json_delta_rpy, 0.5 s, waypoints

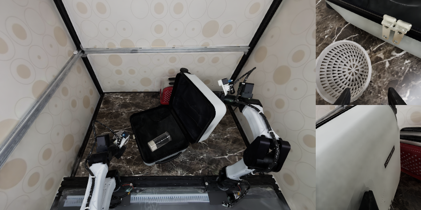R 398 -237 317, 50 83 -25, 71 -56 -43, 0. L 202 282 88, 60 -24 -76, -58 -79 -21, 46. Camera -131 69 870, 64 -1 -76, -1 -100 0

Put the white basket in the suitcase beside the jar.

{"left": {"position": {"x": 31.3, "y": -10.7, "z": -42.1}, "rotation": {"roll": 0.8, "pitch": -0.2, "yaw": 1.1}, "grip": 0.48}}
